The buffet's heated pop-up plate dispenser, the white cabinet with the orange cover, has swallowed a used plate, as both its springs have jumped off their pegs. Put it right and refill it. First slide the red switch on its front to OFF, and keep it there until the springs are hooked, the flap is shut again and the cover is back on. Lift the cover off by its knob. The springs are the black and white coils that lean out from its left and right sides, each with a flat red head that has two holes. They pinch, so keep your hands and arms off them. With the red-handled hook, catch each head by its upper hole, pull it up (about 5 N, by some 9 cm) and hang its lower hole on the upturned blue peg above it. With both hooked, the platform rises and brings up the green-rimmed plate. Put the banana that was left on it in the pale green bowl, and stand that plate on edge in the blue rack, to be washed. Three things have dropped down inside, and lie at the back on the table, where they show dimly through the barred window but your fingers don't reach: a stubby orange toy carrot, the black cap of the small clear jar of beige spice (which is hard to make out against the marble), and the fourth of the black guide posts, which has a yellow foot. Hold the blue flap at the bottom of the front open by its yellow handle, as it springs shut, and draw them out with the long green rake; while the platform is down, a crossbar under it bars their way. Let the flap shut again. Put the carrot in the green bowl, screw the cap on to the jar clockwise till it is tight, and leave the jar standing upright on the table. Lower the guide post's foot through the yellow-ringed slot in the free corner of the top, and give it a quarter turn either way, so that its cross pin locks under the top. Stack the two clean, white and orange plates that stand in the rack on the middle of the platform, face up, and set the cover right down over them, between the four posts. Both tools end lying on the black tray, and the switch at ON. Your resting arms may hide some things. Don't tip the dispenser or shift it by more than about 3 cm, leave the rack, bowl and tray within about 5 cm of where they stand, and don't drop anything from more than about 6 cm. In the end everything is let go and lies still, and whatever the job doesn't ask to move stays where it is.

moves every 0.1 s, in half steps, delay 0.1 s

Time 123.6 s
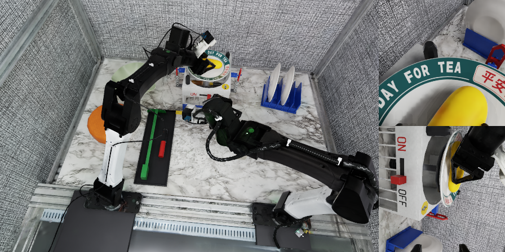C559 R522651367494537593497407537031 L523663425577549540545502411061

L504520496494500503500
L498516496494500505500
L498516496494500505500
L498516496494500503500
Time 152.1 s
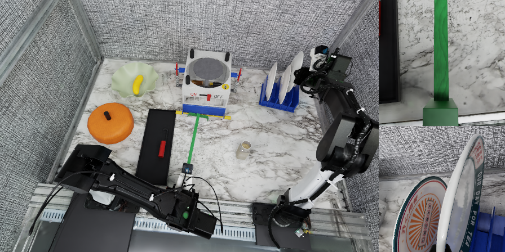C559 R609666414483553583596527502005 L499697302508578562598505481020

R492622475463504507496 L571530463493498489490
R494622474463504507496 L558522471493498491490
R492622475463502507496 L545520486493496493490
R492622475463502507496 L532520499493494493490
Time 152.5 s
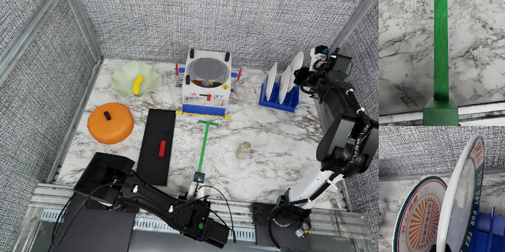C559 R609666414483553583596527502005 L508702299510578562598502480020

R492622475463502507496 L525518506493494495490
R494622474463504507496 L523516510494494497490
R492622475463504507496 L519516512494496499490
R494622474463504507496 L517516512494496499490
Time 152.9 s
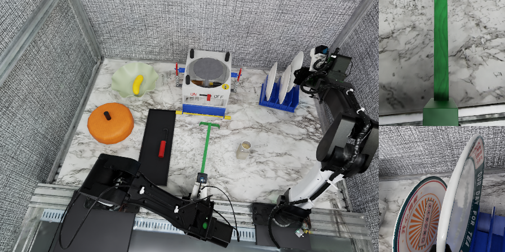C559 R609666414483553583596527502005 L510704300511579561598500483020

R494622474463504507496 L517514510494498499490
R494622474463504507496 L515516511494498501490
R492622475463502507496 L511516509
R492622475463502507496 L507512505
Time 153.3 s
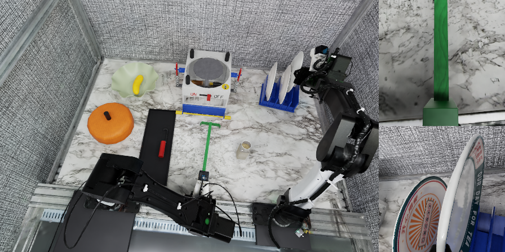C559 R609666414483553583596527502005 L512705301511579560599499483020

R492622475463504507496 L506508503
R494622474463504507496 L504508502
R494622474463504507496 L504506502
R492622475463502507496 L502506504
